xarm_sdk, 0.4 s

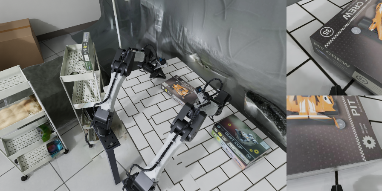R 551 72 29, 23 77 -60, 97 -9 24, 0. L 507 361 34, 61 -63 -49, -71 -70 2, 0. Camera -142 -441 930, 36 59 -72, 85 -52 0
right.set_servo_cartesian([551.2, 71.7, 28.5, 157.9, -49.7, 101.6])
right.set_gripper_position(0)
left.set_servo_cartesian([506.7, 360.7, 33.7, 177.4, -60.7, -42.9])
left.set_gripper_position(0)

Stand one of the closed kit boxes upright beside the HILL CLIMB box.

right.set_servo_cartesian([538.9, 93.4, 24.6, 158.8, -50.4, 103.6])
left.set_servo_cartesian([510.3, 329.8, 24.0, 172.7, -60.5, -42.0])
